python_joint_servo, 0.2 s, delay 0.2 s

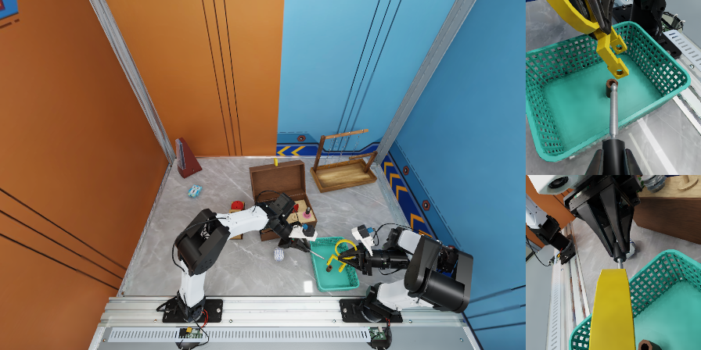R joints -29 83 32 -83 -64 -103, 145 -212 116, 16 94 -30, 77 -31 -56, 10. L joints -48 109 72 -27 52 56, 185 -93 99, -40 -73 -55, -89 45 5, 15. Camera -127 59 879, 65 1 -76, 0 -100 -1
right.servo_j([-0.503, 1.453, 0.557, -1.454, -1.122, -1.790])
right.gripper.move(0.010)
left.servo_j([-0.837, 1.910, 1.257, -0.463, 0.909, 0.969])
left.gripper.move(0.015)

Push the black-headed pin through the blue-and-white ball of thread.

right.servo_j([-0.503, 1.435, 0.573, -1.473, -1.137, -1.788])
right.gripper.move(0.000)
left.servo_j([-0.822, 1.876, 1.254, -0.514, 0.918, 1.002])
left.gripper.move(0.000)
